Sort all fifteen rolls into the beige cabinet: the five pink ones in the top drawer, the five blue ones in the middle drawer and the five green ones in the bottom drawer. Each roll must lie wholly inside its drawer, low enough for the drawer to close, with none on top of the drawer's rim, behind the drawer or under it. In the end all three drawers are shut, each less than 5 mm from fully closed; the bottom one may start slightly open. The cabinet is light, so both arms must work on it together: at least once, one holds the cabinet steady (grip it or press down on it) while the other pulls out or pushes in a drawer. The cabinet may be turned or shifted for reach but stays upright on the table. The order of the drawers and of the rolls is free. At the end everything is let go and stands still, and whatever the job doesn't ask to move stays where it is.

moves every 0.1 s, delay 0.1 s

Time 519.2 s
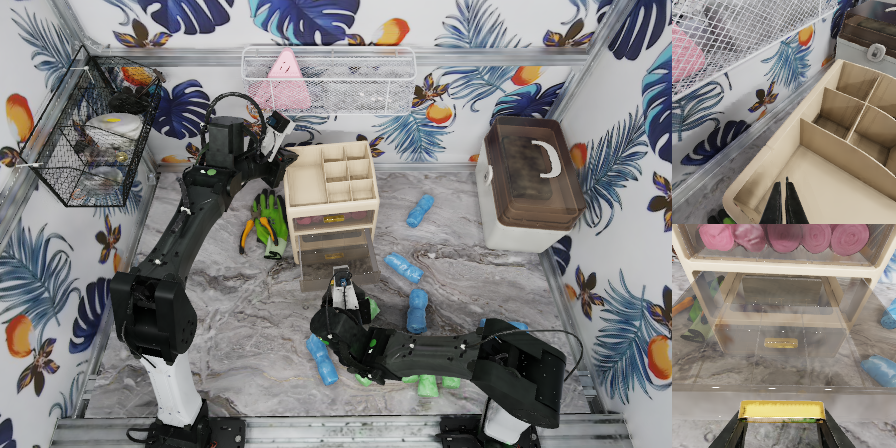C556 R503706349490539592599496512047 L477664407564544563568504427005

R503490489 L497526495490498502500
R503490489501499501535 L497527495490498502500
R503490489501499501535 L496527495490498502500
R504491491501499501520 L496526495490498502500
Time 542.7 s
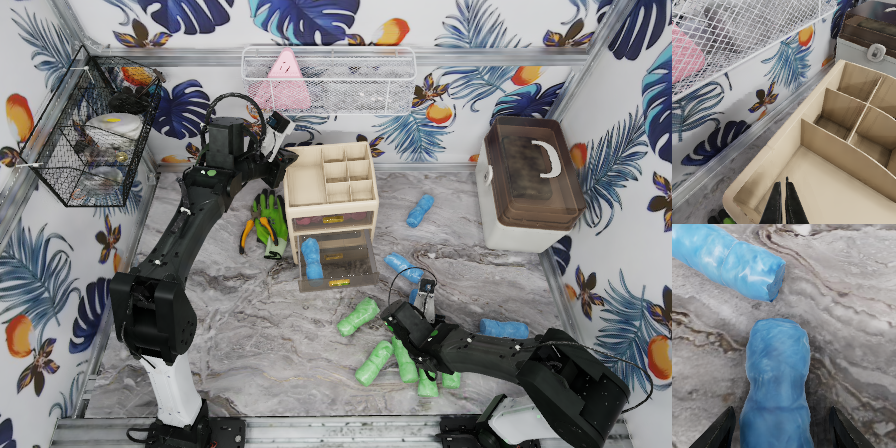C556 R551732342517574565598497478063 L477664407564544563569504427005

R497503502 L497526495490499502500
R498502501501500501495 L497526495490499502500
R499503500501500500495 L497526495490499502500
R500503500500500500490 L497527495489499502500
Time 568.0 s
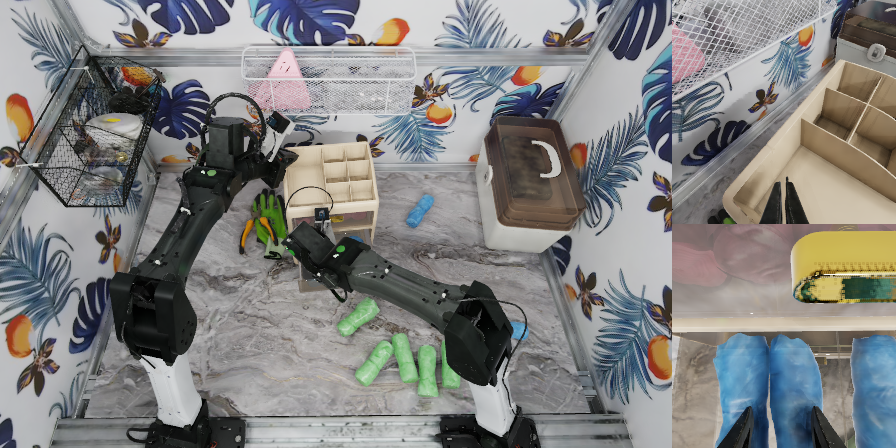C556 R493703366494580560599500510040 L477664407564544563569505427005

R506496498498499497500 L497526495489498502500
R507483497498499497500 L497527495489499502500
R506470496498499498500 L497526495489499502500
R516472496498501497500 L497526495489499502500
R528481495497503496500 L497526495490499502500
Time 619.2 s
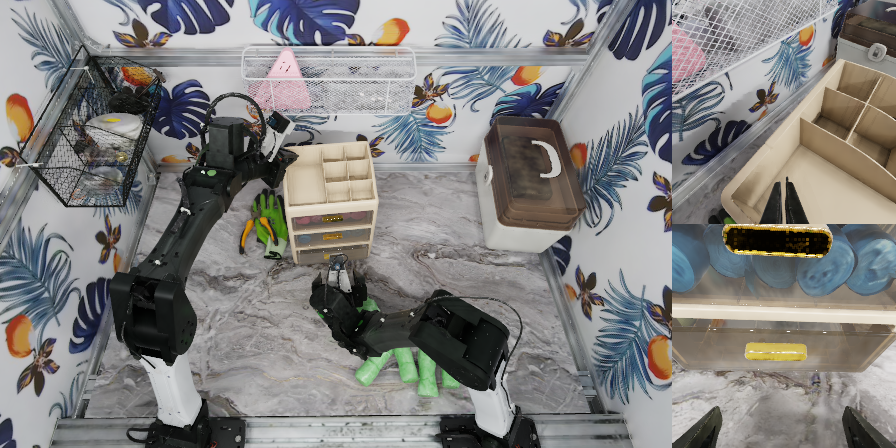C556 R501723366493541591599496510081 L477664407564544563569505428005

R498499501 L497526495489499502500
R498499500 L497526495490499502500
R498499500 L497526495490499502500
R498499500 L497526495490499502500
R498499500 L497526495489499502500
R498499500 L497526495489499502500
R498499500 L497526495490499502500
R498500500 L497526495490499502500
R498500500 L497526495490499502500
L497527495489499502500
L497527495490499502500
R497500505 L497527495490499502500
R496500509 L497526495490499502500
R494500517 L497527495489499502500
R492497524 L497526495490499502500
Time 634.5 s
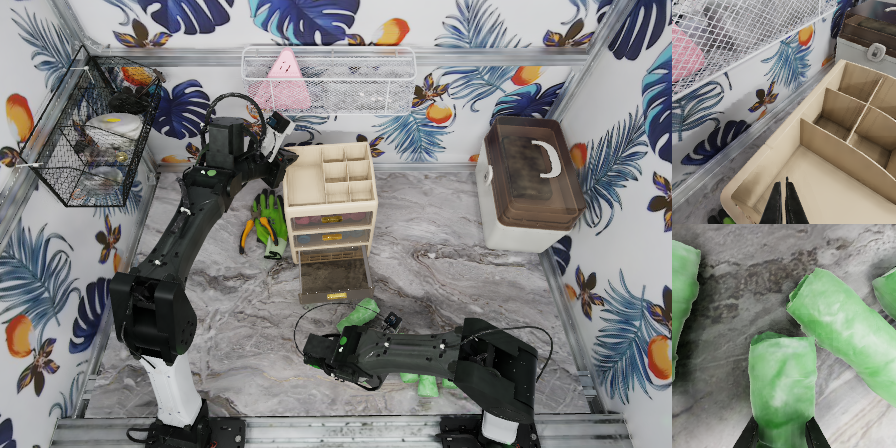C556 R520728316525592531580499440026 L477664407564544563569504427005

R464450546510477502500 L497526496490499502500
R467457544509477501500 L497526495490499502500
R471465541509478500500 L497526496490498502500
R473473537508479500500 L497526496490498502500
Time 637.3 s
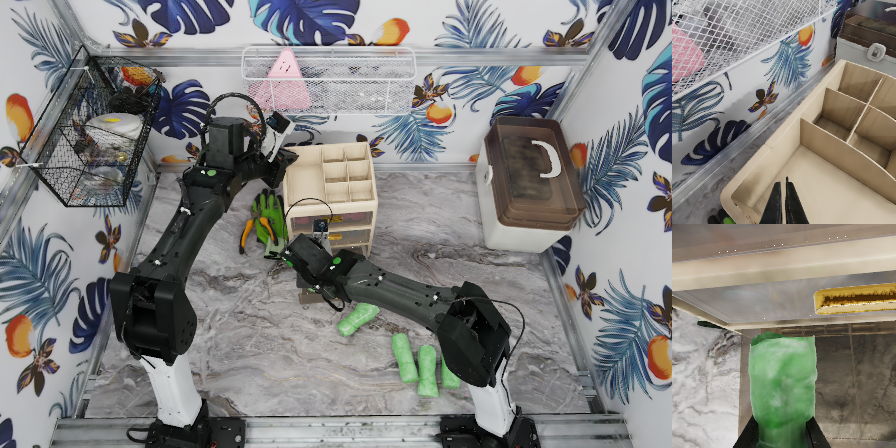C556 R488710363485581556599513507026 L477664407564544563569504427005

R486499506502498506500 L497526495490499502500
R486498506502498506500 L497526496490498502500
R486498506502498506500 L497526496490498502500
R486498506501498506500 L497526495490499502500
R486498505501498506500 L497526495490499502500
R486498506501498506500 L497526495490499502500
R486498505502498506500 L497526495490499502500
R486498506502498506500 L497526495490499502500
R486498506502498506500 L497526495490499502500
R486498506502498506500 L497526495490499502500
R486498506502498506500 L497526495490499502500
R486498505502498506500 L497526495490499502500
R488499505501499505500 L497526495490499502500
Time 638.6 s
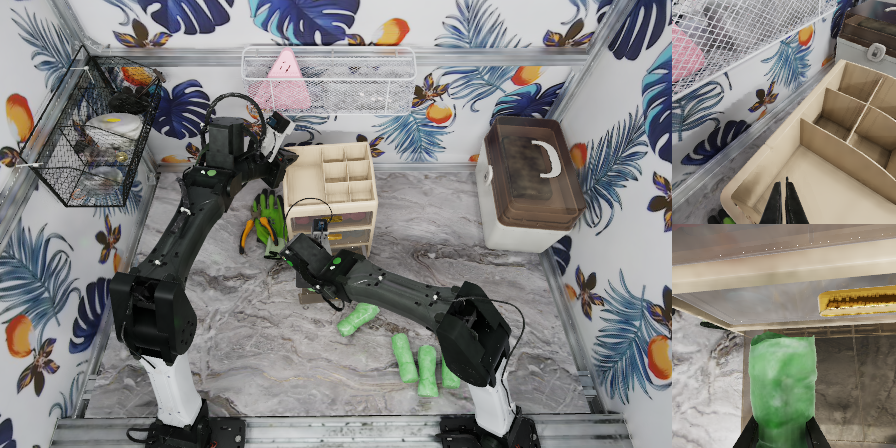C556 R487710363483581556599515507026 L477664407564544563569504427005

R491499504501499504500 L497526495490499502500
R493498503501499503500 L497526495490499502500
R493497503501499503500 L497526495490499502500
R494497503501499503500 L497526495490499502500
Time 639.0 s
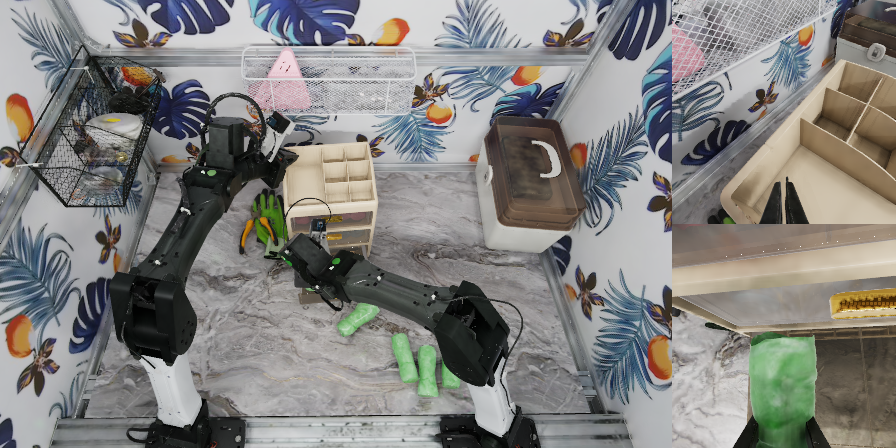C556 R486710363482581556598516508026 L477664407564544563569504427005

R494497503501500503500 L497526495490499502500
R494497503501500503500 L497526495490499502500
R492502504501500503500 L497526495490499502500
R489507505501500503500 L497526495490499502500
R490516505501500503500 L497526495490499502500
R491523505501500503500 L497526495490499502500
R492525505501500503500 L497526496490499502500
R492524506502500503500 L497526495490499502500
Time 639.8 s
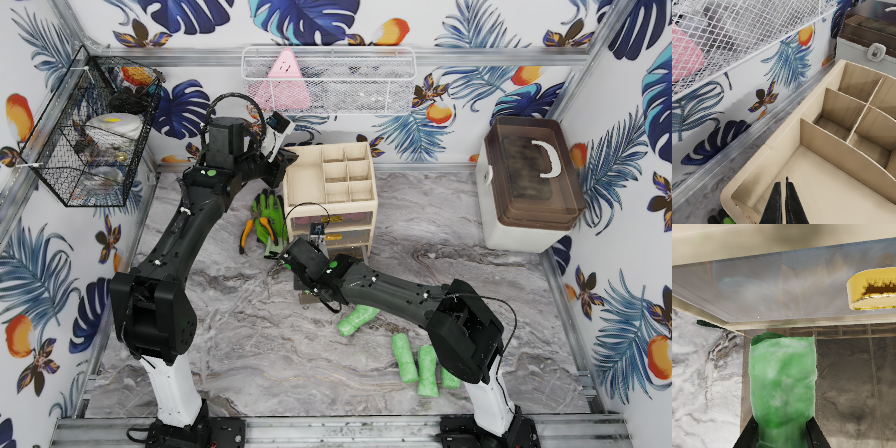C556 R485718363483582555599515508026 L477664407564544563569504427005

R491518507502500504500 L497526495490499502500
R492514508502499504500 L497526496490499502500
R492506507502499505500 L497526495490499502500
R494504504501499504500 L497526495490499502500
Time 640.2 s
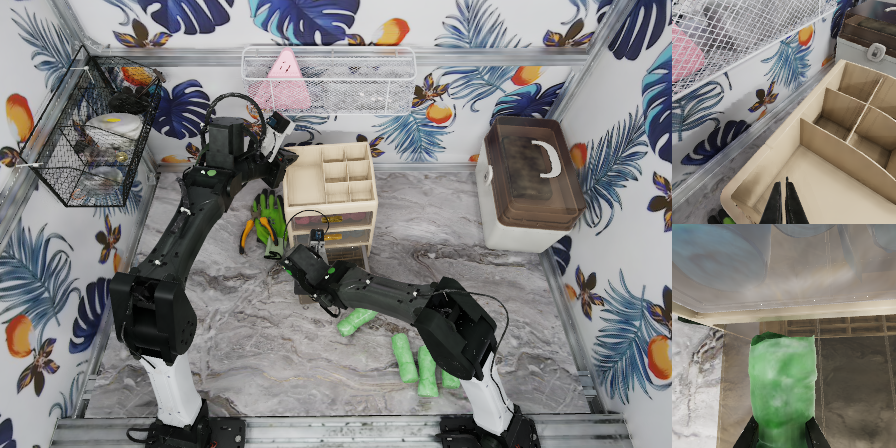C556 R485723365482581557598516508026 L477664407564544563569504427005

R494504501501499502514 L497526496490499502500
R495504500500499502513 L497526496490499502500
R496504499500499501508 L497526496490499502500
R494504499 L497526495490499502500
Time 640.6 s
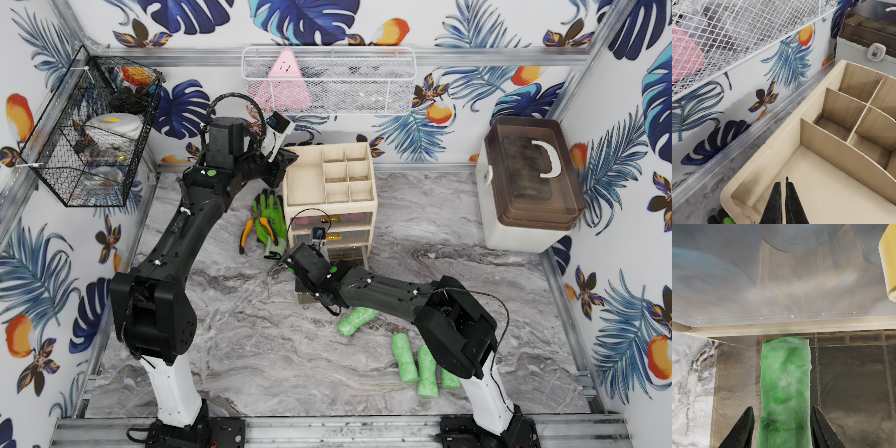C556 R485723366482580557598517508039 L477664407564544563569504427005

R494504498 L497526496490498502500
R495504499 L497526496490498502500
R496498498 L497526495490499502500
R497491497 L497526496490499502500
R499477496 L497526495490499502500
R502462495 L497526495490499502500
R506457491499500501500 L497526495490499502500
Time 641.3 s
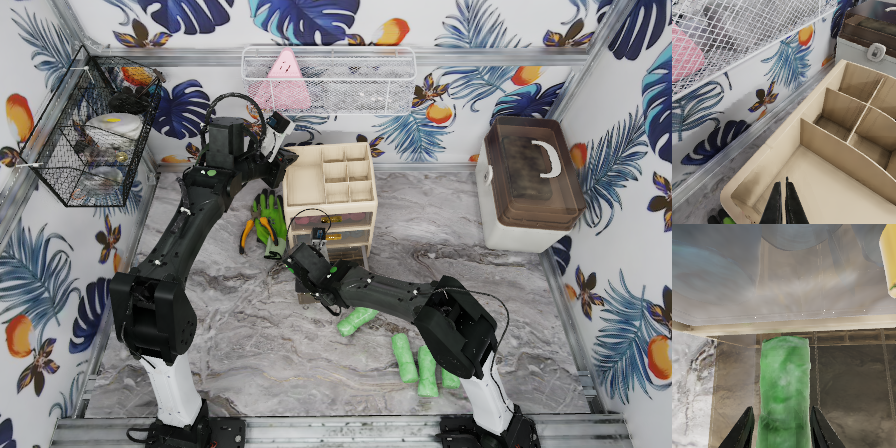C556 R486723365484581556599515507039 L477664407564544563569504427005

R507453490 L497526496490499502500
R516458484500501503521 L497526496490499502500
R525467478499502502521 L497526496490499502500
R528478475498502501511 L497526495490499502500
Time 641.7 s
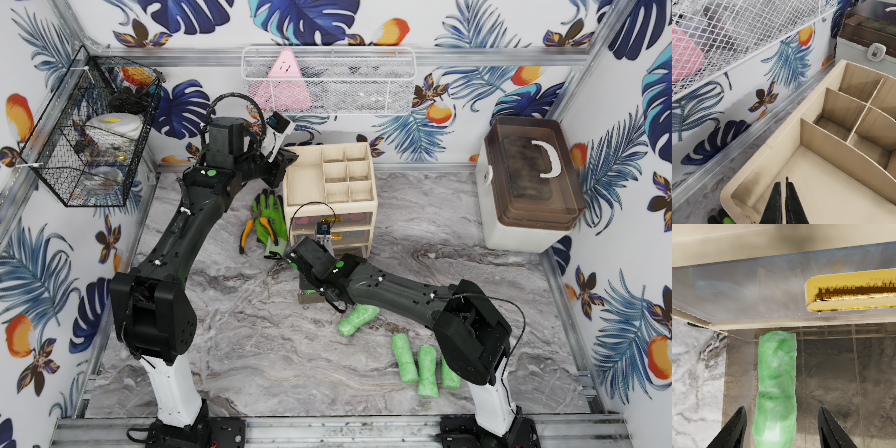C556 R491712362484581556599515507059 L477664407564544563569504427005

R531485473497503500500 L497526495490499502500
R532487473497503500500 L497526495490499502500
R535487471497504500500 L497526496490499502500
R525486478498503501500 L497526496490499502500
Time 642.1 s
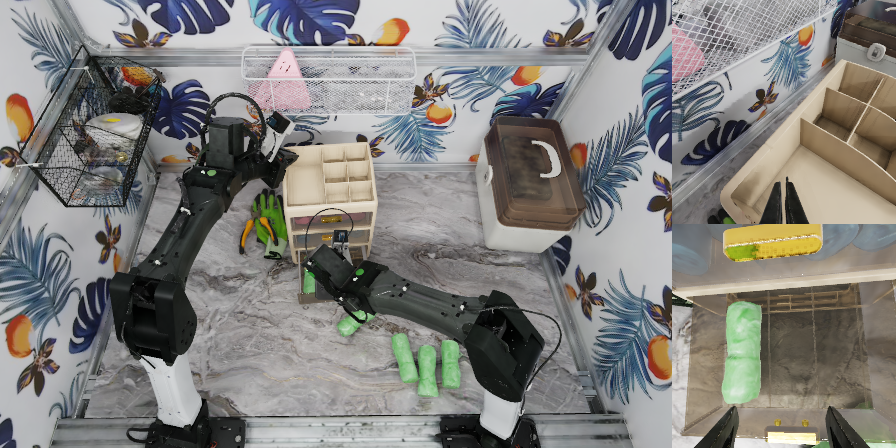C556 R502711354488584553599511505059 L477664407564544563569504427005

R524487479498504502500 L497526496490499502500
R527490478498504501500 L497526496490499502500
R535493472497504499500 L497526496490499502500
R527491478498504500500 L497526496490499502500
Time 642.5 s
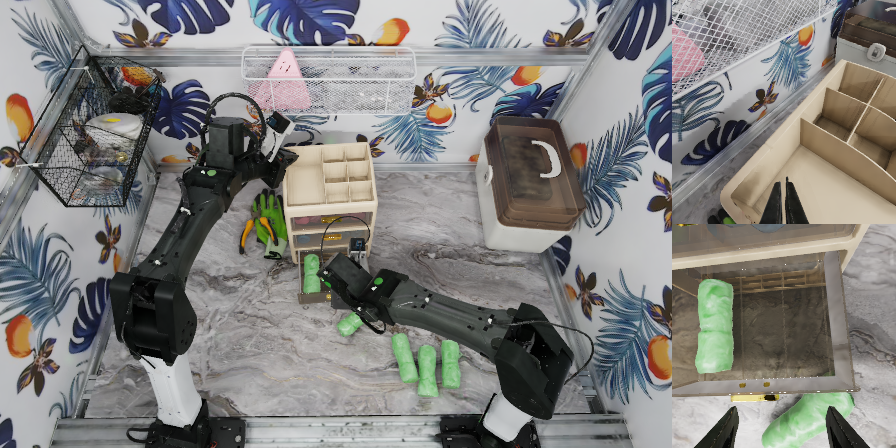C556 R510710348490585551599510503059 L477664407564544563569504427005

R527491479498504500500 L497526496490499502500
R529495478497505499500 L497526496490499502500
R537499472495506498500 L497526496490498502500
R528497478496505499500 L497526496490498502500
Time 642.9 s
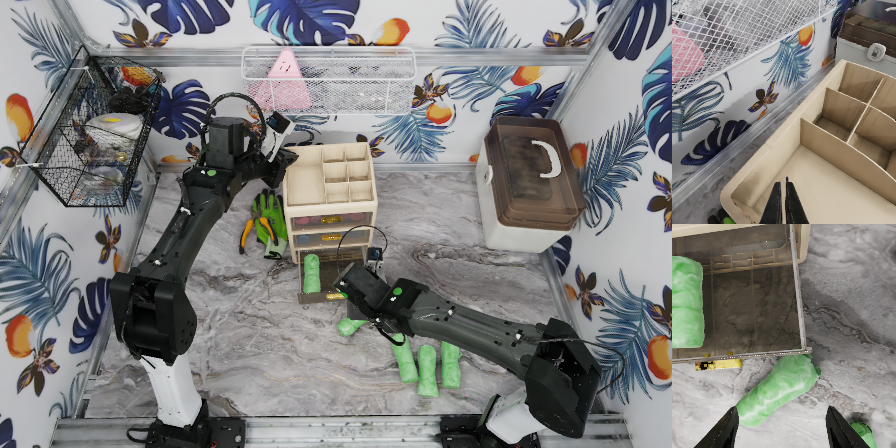C556 R521709340494588548600507500059 L477664407564544563569504427005

R529498478496506499500 L497526495490499502500
R531500477496506499500 L497526495490499502500
R539503472495507498500 L497526495490499502500
R530501479496506499500 L497526495490499502500
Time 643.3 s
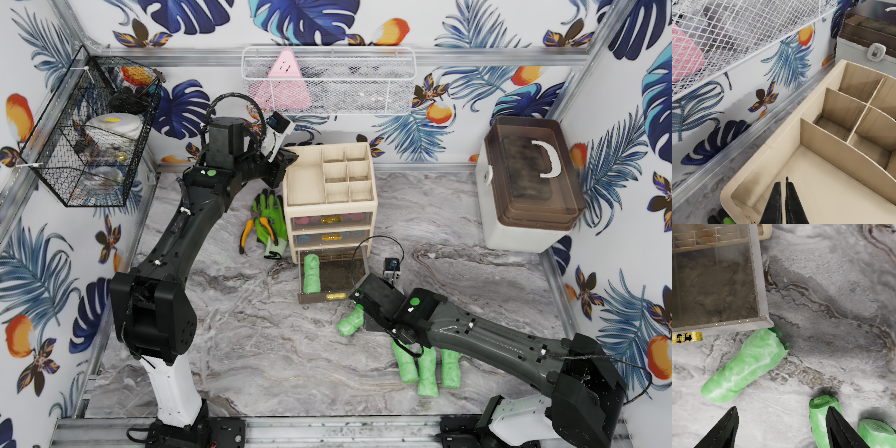C556 R530710333499589545600503495059 L477664407564544563569504427005

R529500479497505499500 L497526495490499502500
R531501477497505499500 L497526495490499502500
R538503472496505499500 L497526495490499502500
R530500478497505499500 L497526495490499502500
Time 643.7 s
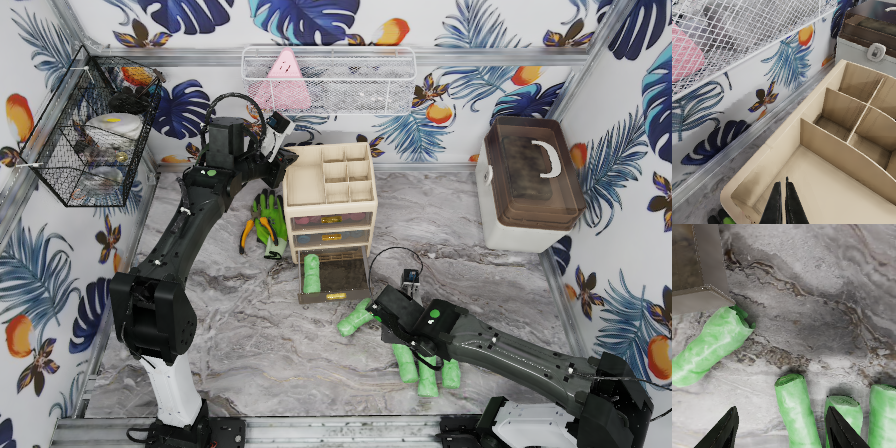C556 R540711327502590543600501492059 L477664407564544563569504427005

R529500478497504499500 L497526495490499502500
R531502475497504499500 L497526495490499502500
R538503471496504499500 L497526496490499502500
R530501476497504500500 L497526496490499502500
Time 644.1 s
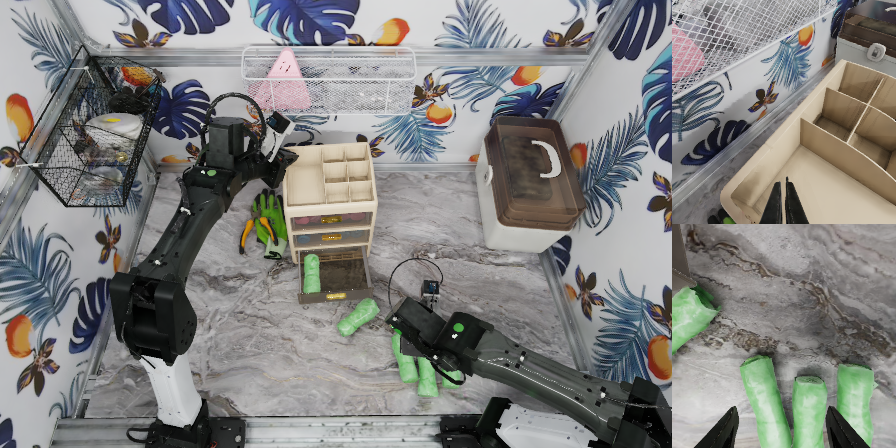C556 R549712321504591541599500490059 L477664407564544563569504427005

R529501477497503499500 L497526496490499502500
R528503476496503499500 L497526495490499502500
R529503476496503499500 L497526495490499502500
R527503478496503499500 L497526496490499502500
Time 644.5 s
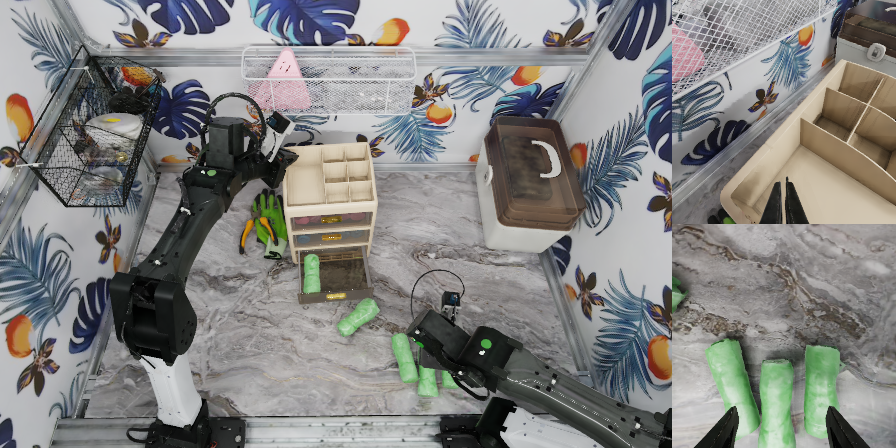C556 R558711315505591541599500487059 L477664407564544563569504427005

R522505481496502499500 L497526496490499502500
R518508484496501498500 L497526496490499502500
R514508486497501499500 L497526496490498502500
R511507489 L497526496490498502500
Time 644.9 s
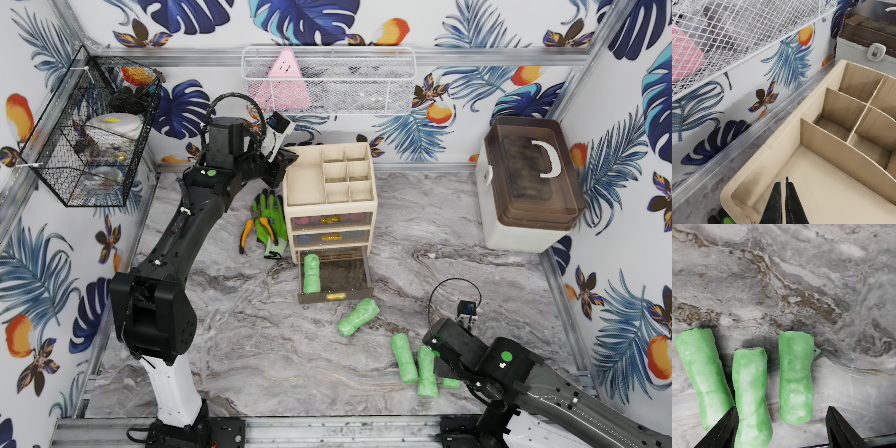C556 R563713311507592539599499485059 L477664407564544563569504427005

R507507493 L497526495490499502500
R504508495 L497526495490499502500
R502509497 L497526495490499502500
R501509498 L497526495490499502500
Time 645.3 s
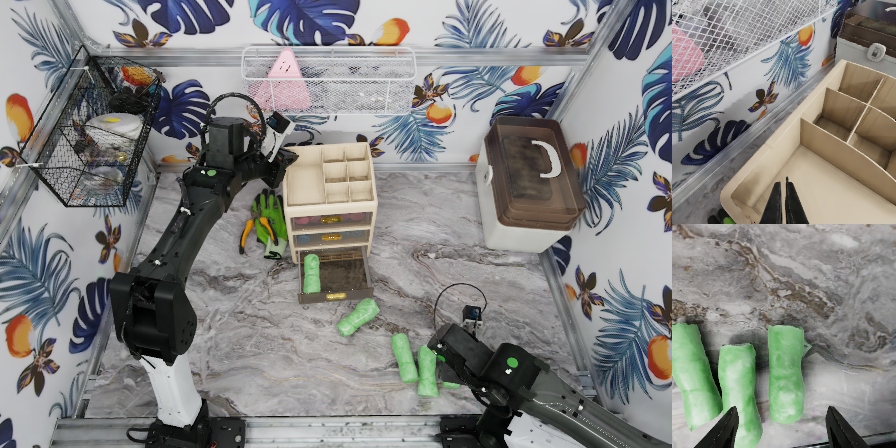C556 R565715309508592538599498484059 L477664407564544563569504427005

R499506499 L497526495490499502500
R498502500 L497526495490499502500
R497500500 L497526495490499502500
R498500499 L497526495490499502500
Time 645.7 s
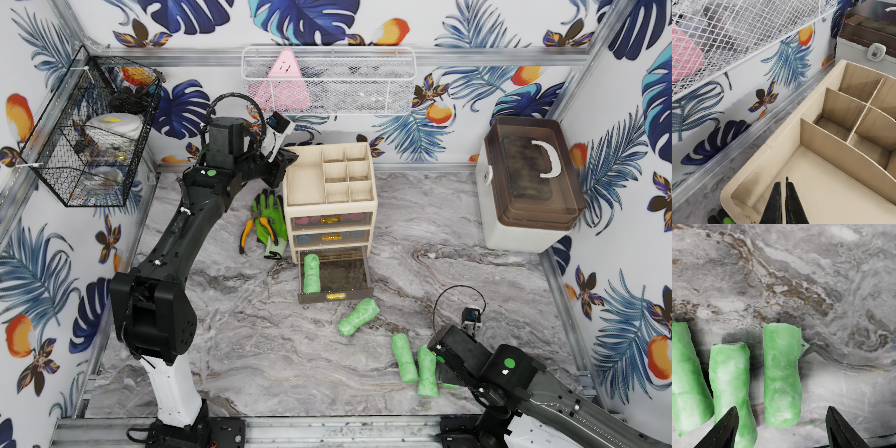C556 R566717310508592538599498484059 L477664407564544563569504427005

R498500499 L497526495490499502500
R499500499 L497526496490499502500
R499500499 L497526495490499502500
R499500498 L497526495490499502500
R499500498 L497526496490499502500
R499500498 L497526496490499502500
R499500498 L497526495490499502500
R499500498 L497526496490499502500
R499500498 L497526496490499502500
R499501498 L497526496490499502500
L497526496490499502500
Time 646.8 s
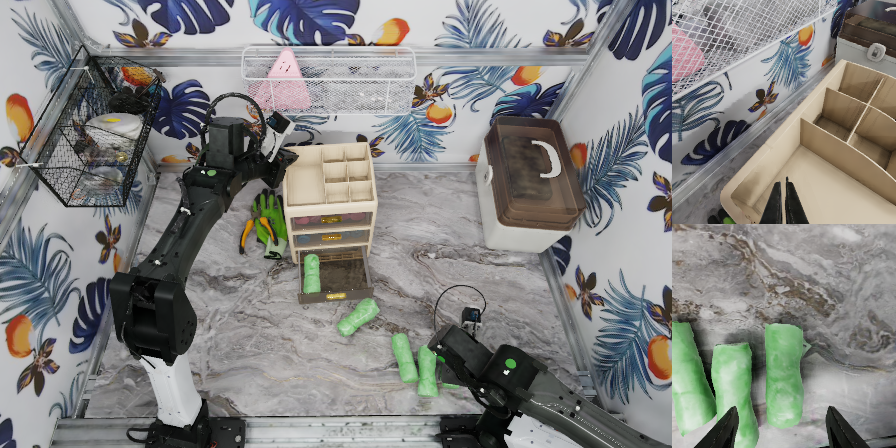C556 R565717309507592538599499485059 L477664407564544563569504427005

L497526496490499502500
L497526496490498502500
L497526496490498502500
R500505501 L497526496490499502500
R501511503 L497526495490499502500
R501522505 L497526495490499502500
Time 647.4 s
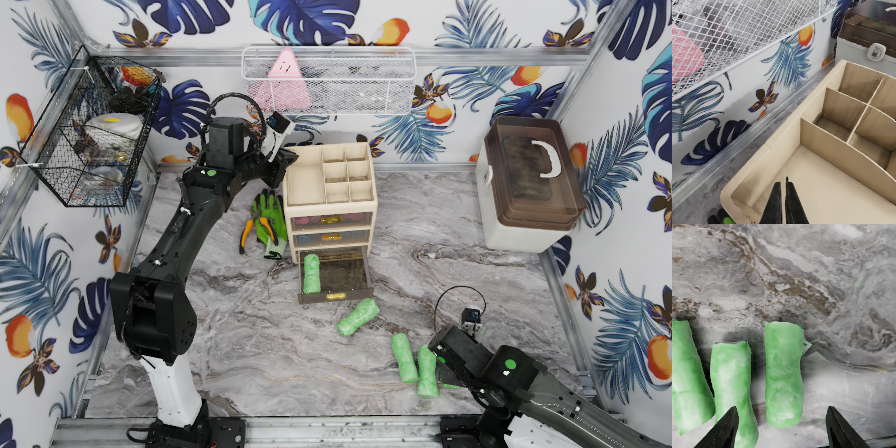C556 R566719309507592537599499485059 L477664407564544563569504427005

R500529508 L497526495490499502500
R498529509 L497526495490499502500
R495526510 L497526495490499502500
R493519510502498502500 L497526496490499502500
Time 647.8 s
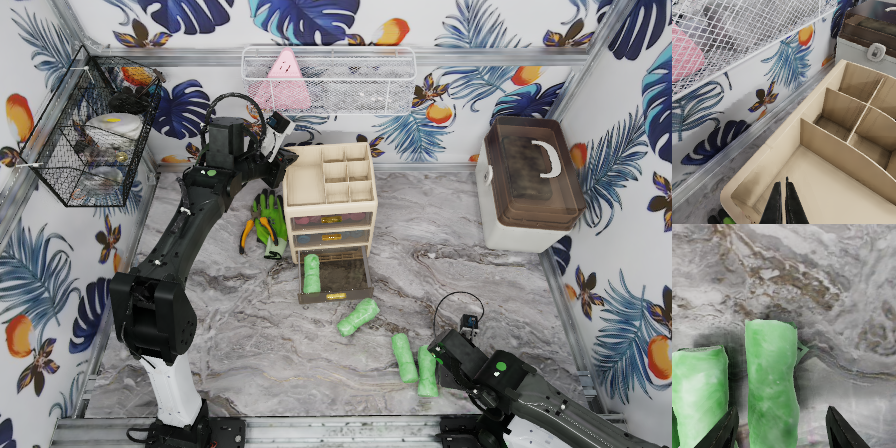C556 R568729309509593535599497484059 L477664407564544563569504427005

R493516510503498502500 L497526495490499502500
R494512509503499502500 L497526495490499502500
R495509508502499502500 L497526496490499502500
R496505506 L497526496490499502500
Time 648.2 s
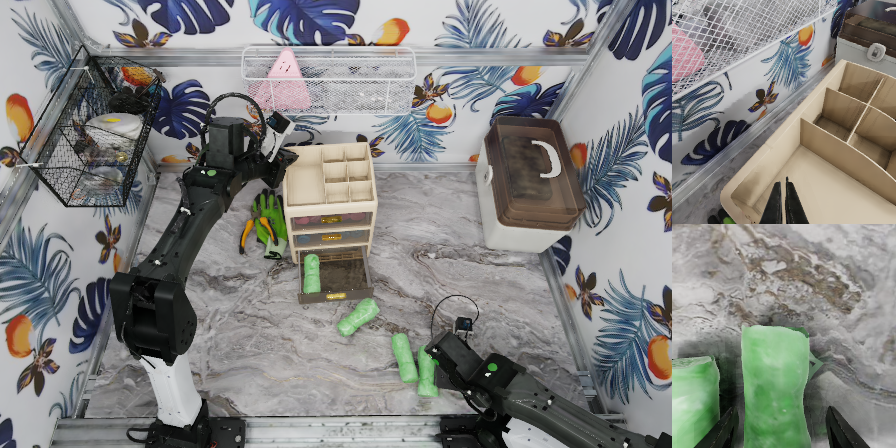C556 R567734310508593536599498485059 L477664407564544563569504427005

R497501505 L497526496490499502500
R498500504501500501495 L497526495490499502500
R498500503501500500495 L497526495490499502500
R499500502501500500490 L497526496490499502500
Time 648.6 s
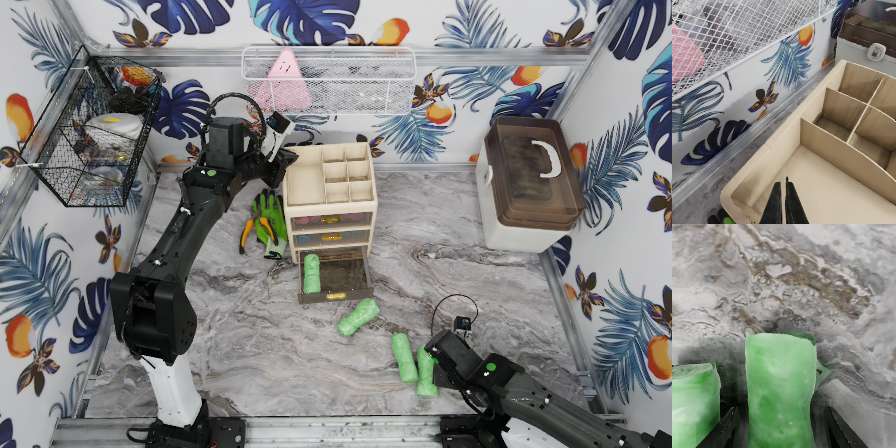C556 R566734311507593537599499485055 L477664407564544563569504427005

R499500501500500500490 L497526496490499502500
R500500501500500500490 L497526496490499502500
R500500501500500500490 L497526496490499502500
R500500501500500500490 L497526496490499502500
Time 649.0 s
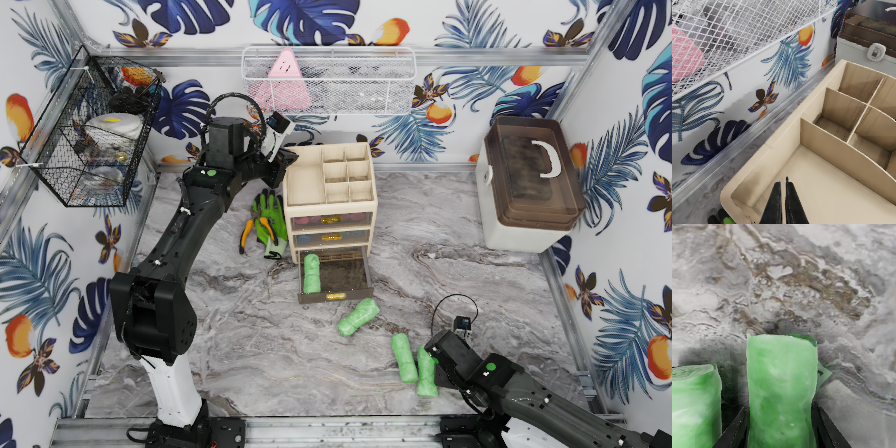C556 R566734311507593537599499485040 L477664407564544563569504427005

R500500501500500500490 L497526496490499502500
R500500501500500500490 L497526496490498502500
R500500501500500499490 L497526496490499502500
R500500501500500499490 L497526496490499502500
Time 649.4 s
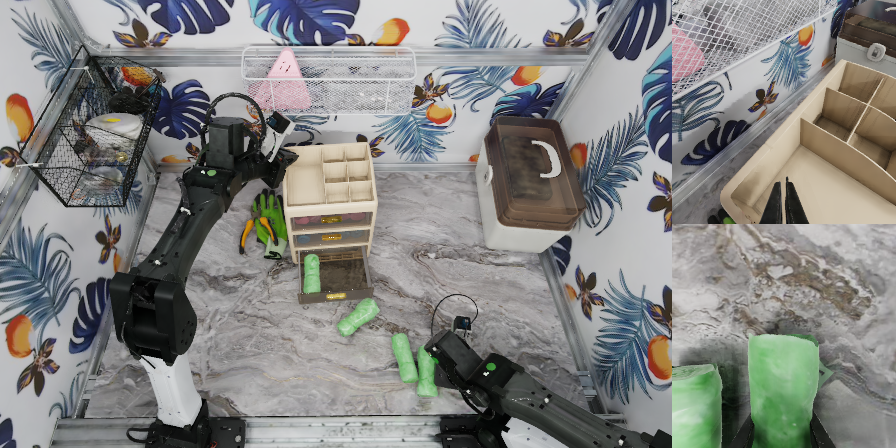C556 R566734311506593537599499485028 L477664407564544563569504427005

R500500501501500500490 L497526495490499502500
R500500501501500500490 L497526495490499502500
R500500501501500500495 L497526496490499502500
R500500501500500499495 L497526496490499502500
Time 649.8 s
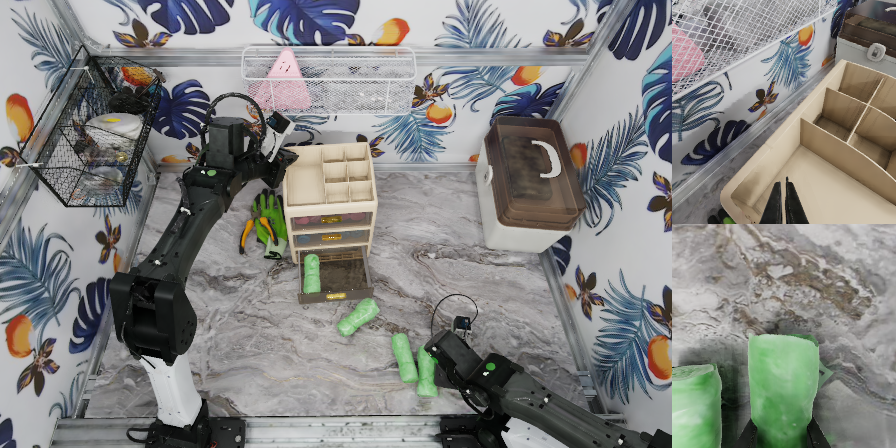C556 R566734311507593537599499485026 L477664407564544563569504427005

R500495501500500499495 L497526495490499502500
R500488501500500499505 L497526496490499502500
R498471504 L497526496490499502500
R496455507501499499500 L497526496490499502500
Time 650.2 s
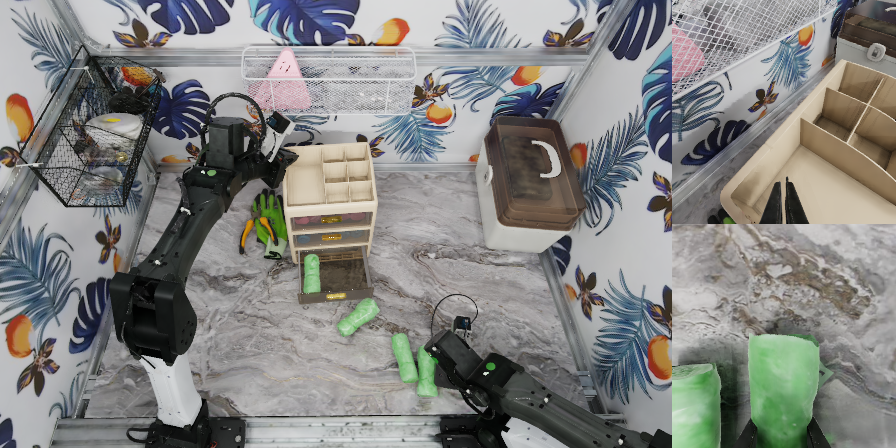C556 R567733311508593535599497485026 L477664407564544563569504427005

R487446519504497498500 L497526496490499502500
R482446527505495495500 L497526496490499502500
R479460531505493492500 L497526496490498502500
R477473533506493489500 L497526496490498502500
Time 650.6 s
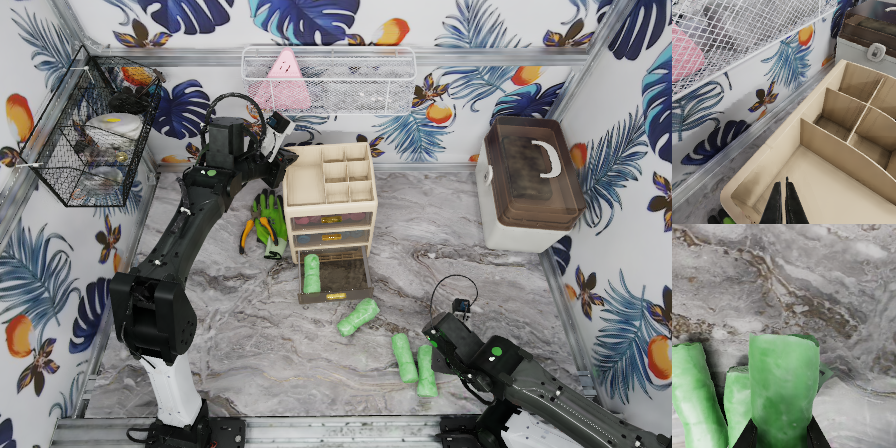C556 R560717318506592539599499488027 L477664407564544563569504427005

R476480534508492490500 L497526496490499502500
R472480537510493492500 L497526495490499502500
R467477542512494495500 L497526495490499502500
R465477543512495495500 L497526495490499502500
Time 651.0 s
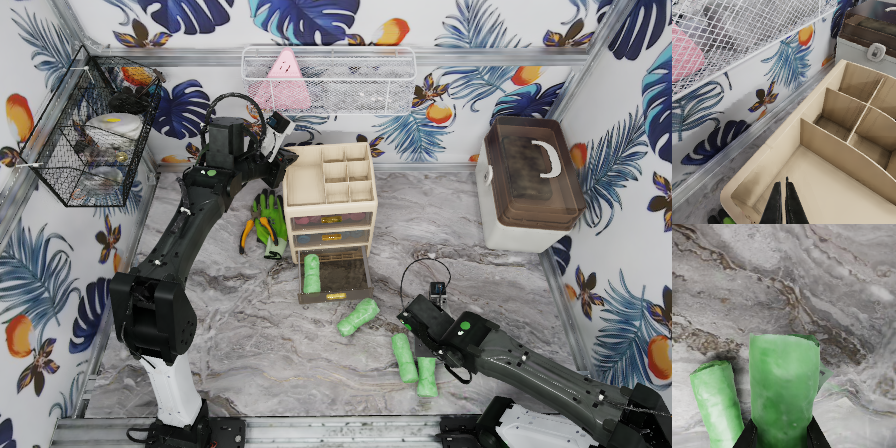C556 R552715326512590541599488496027 L477664407564544563569504427005

R464479542511495496500 L497526495490499502500
R465479542511495496500 L497526495490499502500
R465480541511496497500 L497526495490499502500
R475483531509497498500 L497526495490499502500
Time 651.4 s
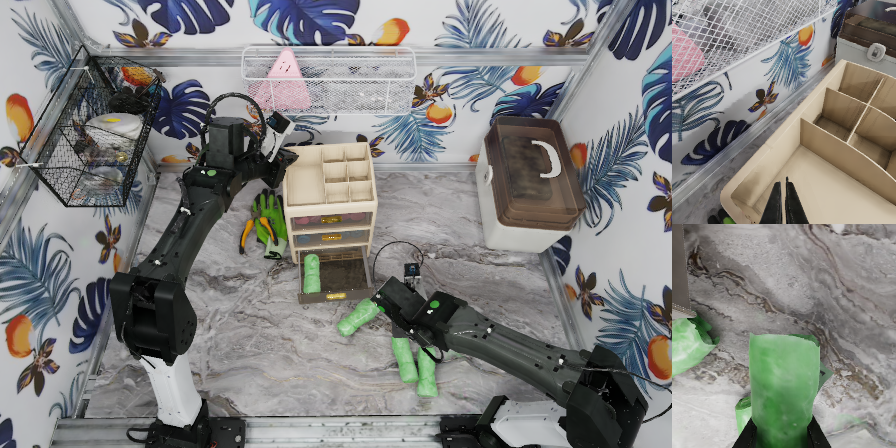C556 R541712337513588546599485501027 L477664407564544563569504427005

R475484530509497498500 L497526495490499502500
R473484532508497497500 L497526495490499502500
R466482538509496496500 L497526496490499502500
R463482541509496497500 L497526495490499502500
